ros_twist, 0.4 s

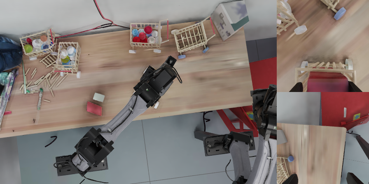R 164 -389 227, 33 -24 -92, -95 -7 -32, 68. L 310 -47 115, 36 -24 -90, -67 -74 -7, 62. Camera 162 63 1474, 7 -2 -100, -13 -99 1

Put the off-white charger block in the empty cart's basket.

right_twist: {linear: {x: 0.000, y: 0.000, z: 0.000}, angular: {x: 0.00, y: 0.00, z: 0.00}}
right_gripper: {position: 0.069}
left_twist: {linear: {x: -0.011, y: 0.012, z: 0.026}, angular: {x: 0.02, y: 0.03, z: 0.00}}
left_gripper: {position: 0.066}
